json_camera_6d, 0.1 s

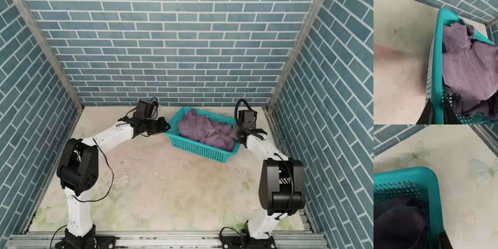R 259 46 952, 14 2 99, 89 44 -14, 15. L -96 14 959, 55 7 83, 82 -22 -52, 16. Camera 880, 1 -65 -76
{"right": {"position": [0.259, 0.046, 0.952], "rotation": [0.442, -0.896, -0.049, 0.885, 0.444, -0.137], "gripper": 0.015}, "left": {"position": [-0.096, 0.014, 0.959], "rotation": [-0.146, -0.973, 0.180, 0.822, -0.221, -0.524], "gripper": 0.016}}

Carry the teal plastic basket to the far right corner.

{"right": {"position": [0.313, -0.043, 0.964], "rotation": [0.321, -0.934, -0.156, 0.947, 0.318, 0.042], "gripper": 0.000}, "left": {"position": [-0.042, -0.036, 0.940], "rotation": [-0.281, -0.960, -0.021, 0.843, -0.236, -0.484], "gripper": 0.000}}
